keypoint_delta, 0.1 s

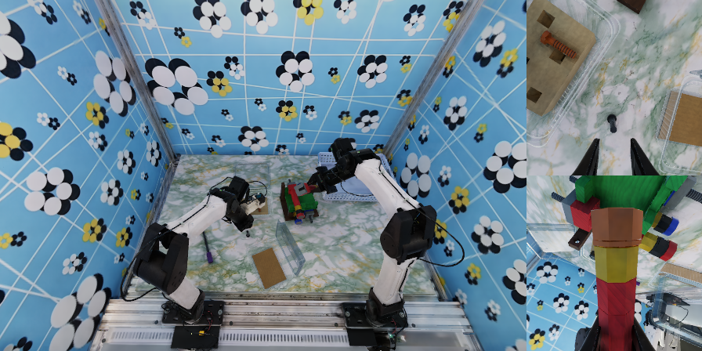R 170 682 499, -66 74 7, 34 38 -86, 26. L -63 797 416, 31 94 14, 60 -8 -79, 25. Camera 896, 0 77 64, 100 0 0

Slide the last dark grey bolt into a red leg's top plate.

R500500500509510478491490522 L516502504456515472452511481
